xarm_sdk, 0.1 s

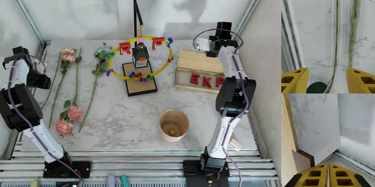R 568 -382 174, 67 -12 -73, 72 -13 69, 0. L 376 470 99, 17 7 -98, -8 -99 -9, 43. Camera -158 -9 950, 50 -1 -87, -1 -100 1
right.set_servo_cartesian([567.7, -381.6, 174.1, 136.7, -0.1, 79.8])
right.set_gripper_position(0)
left.set_servo_cartesian([375.8, 470.0, 98.7, -174.9, -9.2, -5.3])
left.set_gripper_position(395)

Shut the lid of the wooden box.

right.set_servo_cartesian([509.0, -372.2, 156.3, 141.3, 0.1, 78.8])
left.set_gripper_position(392)
